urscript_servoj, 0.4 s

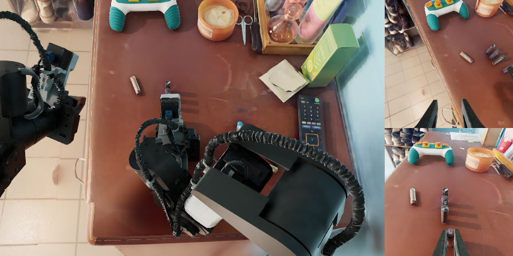R joints 51 112 28 53 49 20, 326 -29 41, 94 -4 -34, -1 -100 7, 9. L joints -8 69 33 -7 13 11, 325 148 122, 68 -32 -66, -42 -91 1, 30. Camera 10 -6 732, 39 -8 -92, -4 -100 7
servoj([0.8902, 1.9596, 0.4867, 0.9298, 0.8525, 0.3554]) # right
rq_move(230) # right
servoj([-0.1380, 1.1993, 0.5795, -0.1232, 0.2228, 0.1943]) # left
rq_move(174) # left

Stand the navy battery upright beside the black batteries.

servoj([0.8848, 1.9706, 0.5100, 0.9896, 0.8483, 0.3500]) # right
rq_move(255) # right
